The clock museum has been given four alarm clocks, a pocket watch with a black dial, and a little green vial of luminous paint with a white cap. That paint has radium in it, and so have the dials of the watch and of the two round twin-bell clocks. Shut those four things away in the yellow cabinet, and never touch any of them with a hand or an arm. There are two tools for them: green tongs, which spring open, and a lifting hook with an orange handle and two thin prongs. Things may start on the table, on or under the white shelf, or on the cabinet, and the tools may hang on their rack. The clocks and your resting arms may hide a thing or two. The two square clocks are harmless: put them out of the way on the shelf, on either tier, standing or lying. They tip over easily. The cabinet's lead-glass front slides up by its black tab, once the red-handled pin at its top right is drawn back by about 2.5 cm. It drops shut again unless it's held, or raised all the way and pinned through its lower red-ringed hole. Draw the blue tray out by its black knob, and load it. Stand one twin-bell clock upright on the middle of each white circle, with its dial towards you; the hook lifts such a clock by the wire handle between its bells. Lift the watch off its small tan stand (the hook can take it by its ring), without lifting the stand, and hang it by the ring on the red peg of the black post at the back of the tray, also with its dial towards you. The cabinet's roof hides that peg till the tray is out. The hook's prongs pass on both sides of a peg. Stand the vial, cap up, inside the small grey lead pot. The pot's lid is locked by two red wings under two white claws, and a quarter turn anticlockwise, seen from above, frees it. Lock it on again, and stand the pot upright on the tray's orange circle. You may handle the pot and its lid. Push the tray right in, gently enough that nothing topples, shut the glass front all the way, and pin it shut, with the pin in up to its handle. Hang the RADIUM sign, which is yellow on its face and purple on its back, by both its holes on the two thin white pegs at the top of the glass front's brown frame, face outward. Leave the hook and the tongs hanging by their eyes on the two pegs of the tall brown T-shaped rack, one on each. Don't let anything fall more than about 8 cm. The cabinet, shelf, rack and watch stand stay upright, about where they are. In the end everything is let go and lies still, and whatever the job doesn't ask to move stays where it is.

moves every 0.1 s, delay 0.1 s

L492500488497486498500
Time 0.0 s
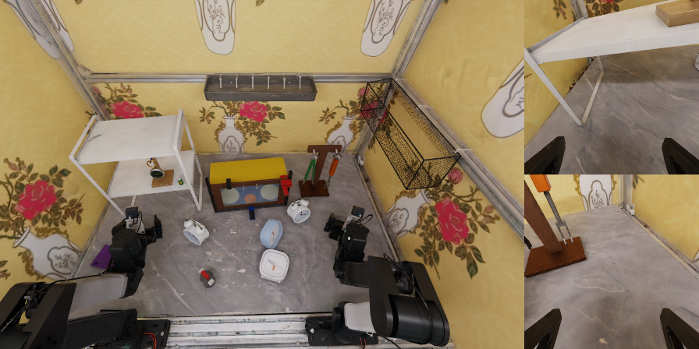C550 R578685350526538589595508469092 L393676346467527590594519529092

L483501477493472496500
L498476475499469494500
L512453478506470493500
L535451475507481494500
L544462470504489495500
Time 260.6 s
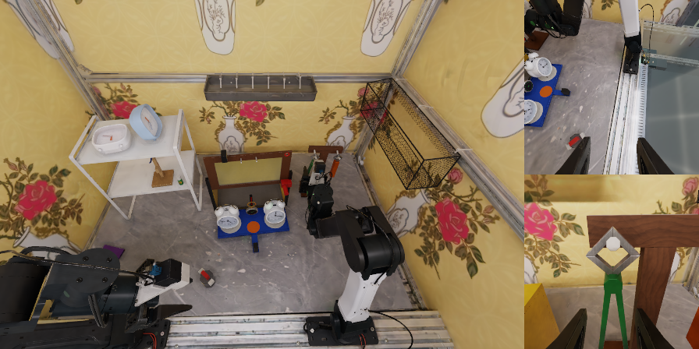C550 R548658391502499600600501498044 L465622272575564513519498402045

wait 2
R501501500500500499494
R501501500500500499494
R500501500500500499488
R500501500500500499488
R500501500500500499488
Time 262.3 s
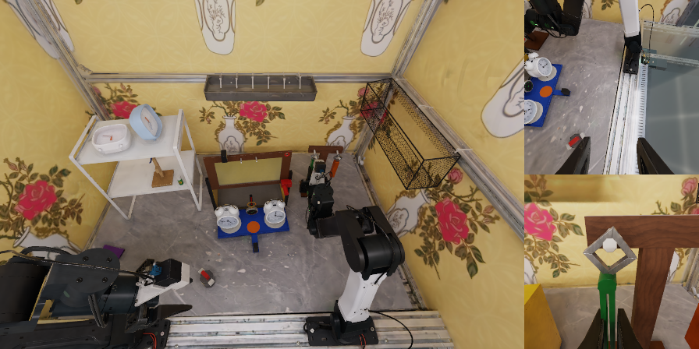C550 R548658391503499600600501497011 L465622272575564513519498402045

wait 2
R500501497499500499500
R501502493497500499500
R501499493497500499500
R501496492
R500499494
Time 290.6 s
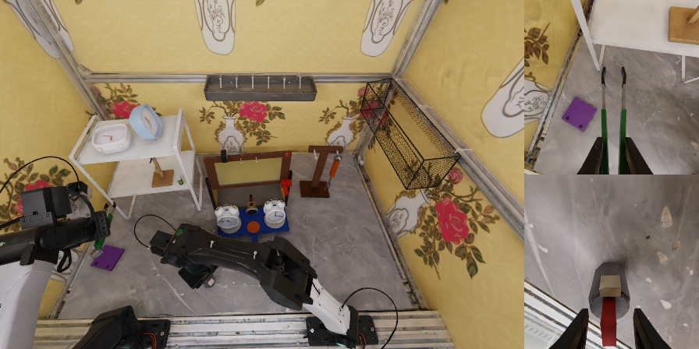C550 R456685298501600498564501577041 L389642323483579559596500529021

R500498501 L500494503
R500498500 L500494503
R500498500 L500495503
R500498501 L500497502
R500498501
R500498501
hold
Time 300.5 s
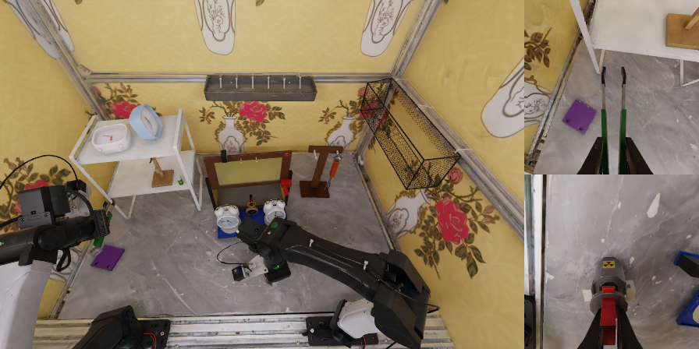C550 R508680300501600500469500595011 L389640324482578560596500529021

hold
hold
hold
hold
hold
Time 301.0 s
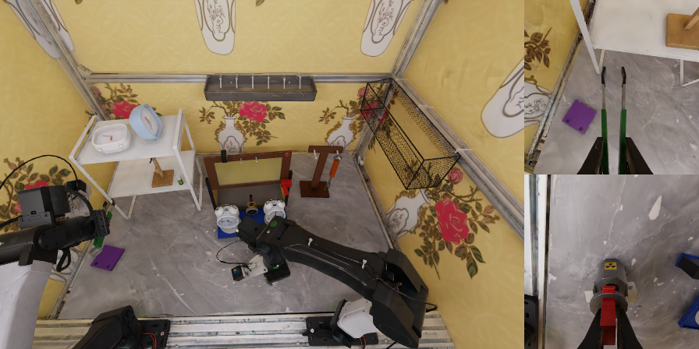C550 R508680300501600498469502595011 L389640324482578560596500529021

hold
hold
R505489498498500498490 L511496515506507500500
R510478496495501497490 L521492531513514501500
R529475500496507498490 L538491544517523500500
R547479502497512498490 L548495549518528500500
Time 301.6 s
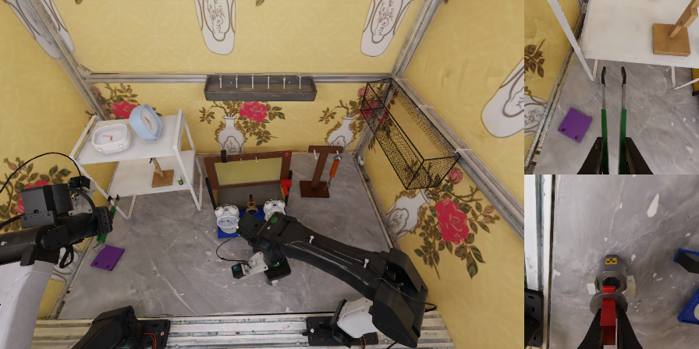C550 R509676301501600497471504596011 L393638328487574566598499521021

R566486504497517498490 L554496549518531500500
R573490505498518498490 L556495549519532500500
R574495506498519498490 L552497546517529500500
R571498507498519499490 L549500543516526500500
R571495511500519498490 L538507536511520500500
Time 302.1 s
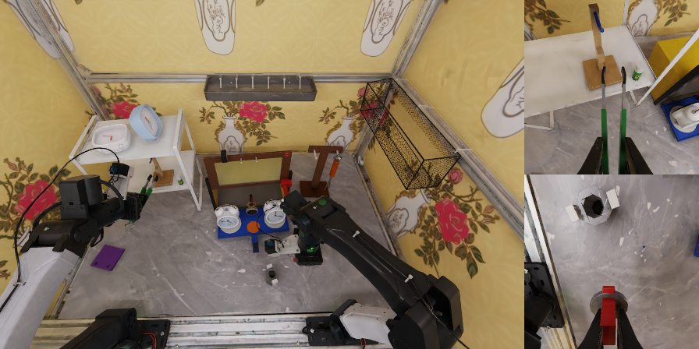C550 R534669307499600496503504600011 L413639345515560578598498483021

R571492515502519498490 L530512530507515500500
R565495513500518498490 L517514522504507500500
R559497513499517498490 L509516516501502500500
R542499509498511498490 L504512509
R529501505498506498490 L502508505
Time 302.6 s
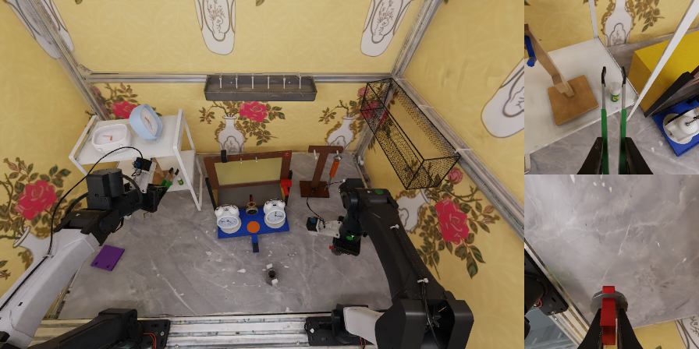C550 R561667313497600496538505592011 L422643355526556578595499469021

R514500501 L501503501
R506499500 L501500499500500499500
R502500500501497498490
R501500500503498498490
R501500500503498498490
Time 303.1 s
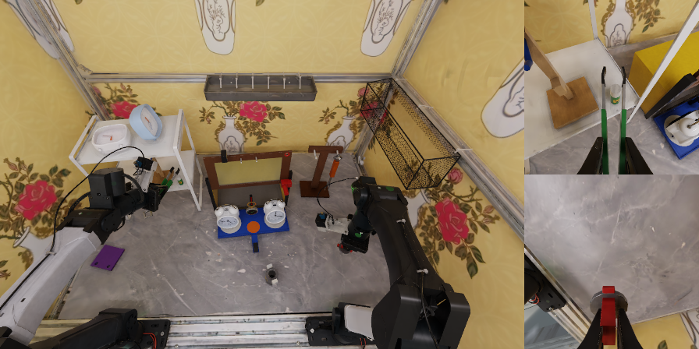C550 R565667314497600495542506590011 L422643356526556579595499469021

R501500500502498498490
R501501500502498498490
R501501500501498498490
R501501500501498498490
R501501500501498498490 L501509501499500501500
L501518502497499502500
L502521502496499503500
L502522503496499503500
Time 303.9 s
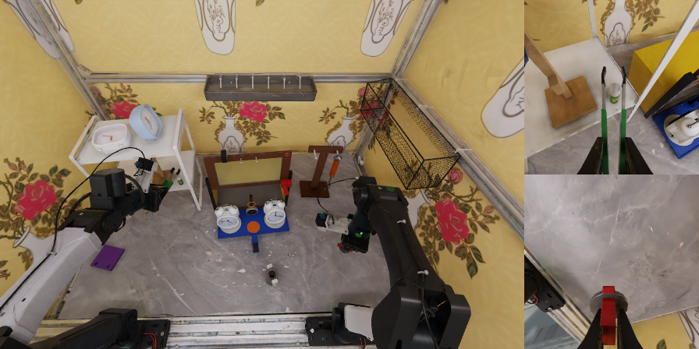C550 R566667314498600496542505590011 L422645355526557578595499469021

L500516504497499502500
L499511503
R499501498 L499503503
R499501499 L499497503501500500500
L500498503
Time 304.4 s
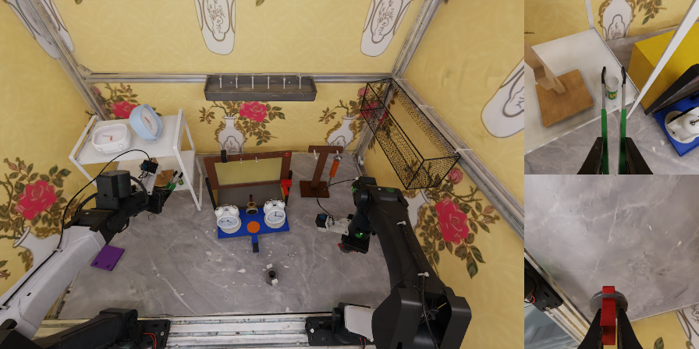C550 R566667314499600497541503591011 L423648356526559577595499468021

L500498503
L500498503
L500498503
L500498503
L500498503
L500498503
L501498503
L501498503
L500498503
L499498503
L500498503
L500498503
L499499503500500500500
L497500503499500501500
L498500503
L498500503
L499499503
L499498503500500500500
L499498503
L499498503
L499498503
L499498503
L499498503
L499498503
L499499503
L498500502
hold
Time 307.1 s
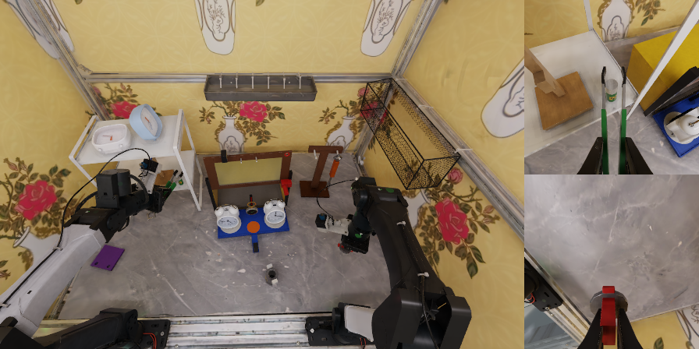C550 R566667314499600497541503591011 L423647356527559576595499468021

hold
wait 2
L500505501501500500500
L500509501
L500513501
L500517499
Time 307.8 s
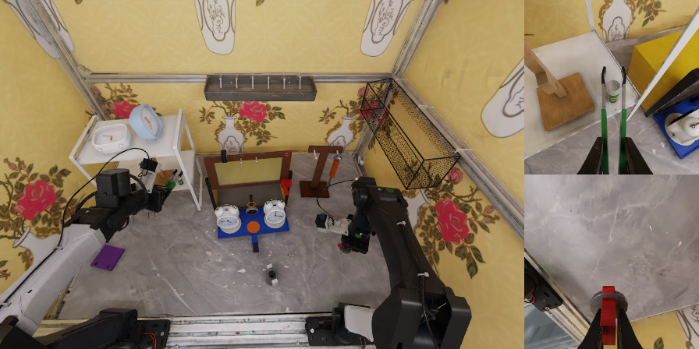C550 R566667314499600497541503591011 L423648357527558577595499468021

L499519498499500501500
L498519498498500501500
L498515499
L499512499
L501506499500500500500
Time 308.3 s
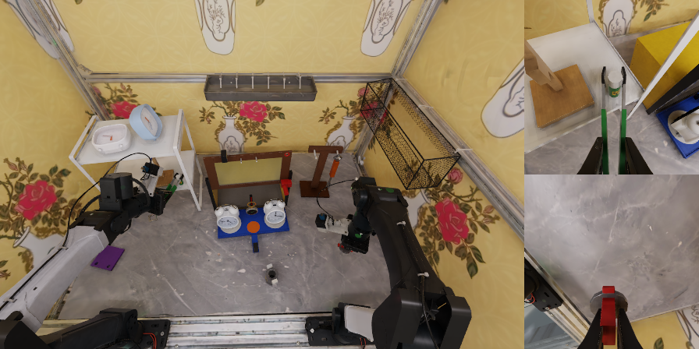C550 R566667314499600497541503591011 L422652356526559576595498469021

L502501499
L501501499
L501502499
L501502499
L501502499
L501502499
L501502499
L501501499
L501502499
hold
L501502499
L501502499
L501502499
hold
L500501499501500501494
L500502499501500501494
L500502499501500500489
L500501499500500500490
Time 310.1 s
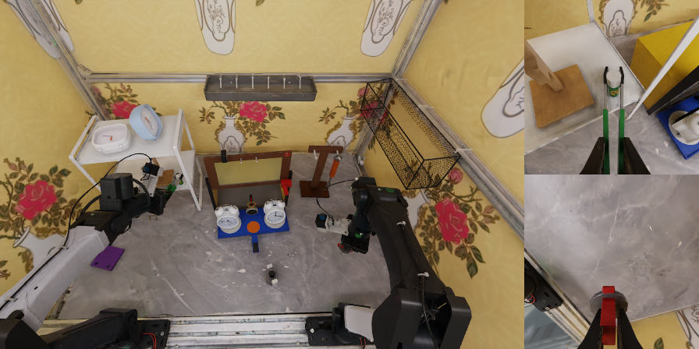C550 R566667314499600497541503591011 L422652357526559577595499469018

L500501499500500500490
L500501498500500500494
L500501498500500500494
L500501498500500500494
L500501498500500501504
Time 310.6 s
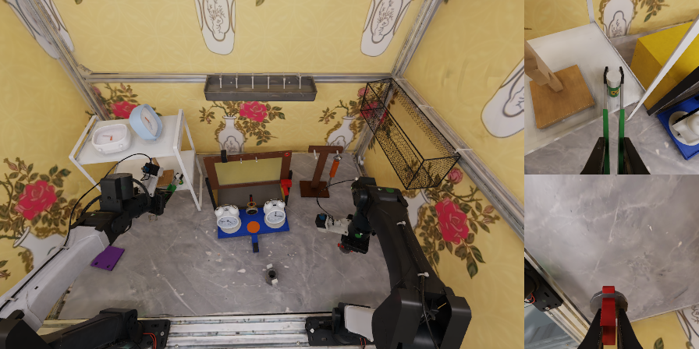C550 R566667314499600497541503591011 L422652357526559577595499469018

hold
hold
L500501498
L499501498
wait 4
L499490495
L499479491
L499473492501500500500
L499467497503500500500
L499475501504500500500
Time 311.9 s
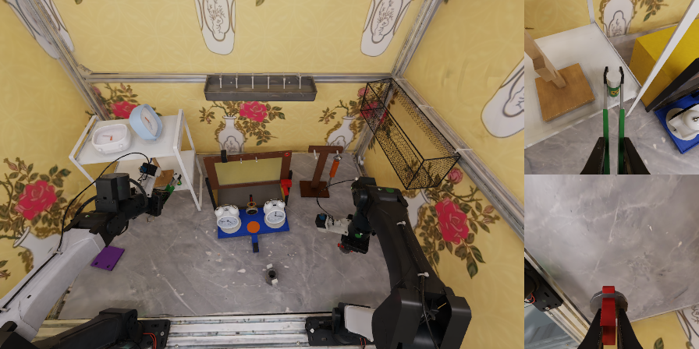C550 R566667314499600497541503591011 L422648354526559577595499469018

L499485501
L500498503500500500500
L500505505498500500500
L500505505
L500504505
